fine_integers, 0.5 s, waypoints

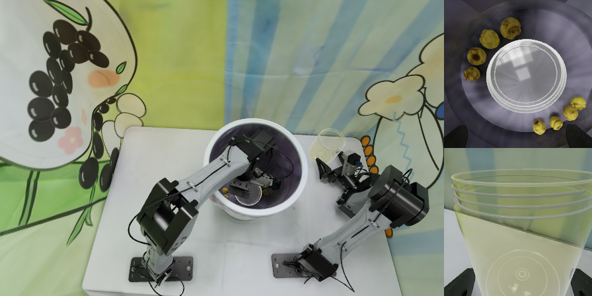R 369 -387 41, 93 37 -10, 37 -93 -1, 91. L 259 -46 87, 0 -8 -100, -93 36 -3, 92. Camera 13 38 820, 46 -2 -89, -2 -100 0
36863,-38727,4068,-21169,-3930,-19178,9143,25881,-4612,8736,17551,-25504,1029,9220

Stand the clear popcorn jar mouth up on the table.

36962,-38905,3983,-21422,-3793,-19001,8754,25527,-3834,7558,17639,-25270,364,9220
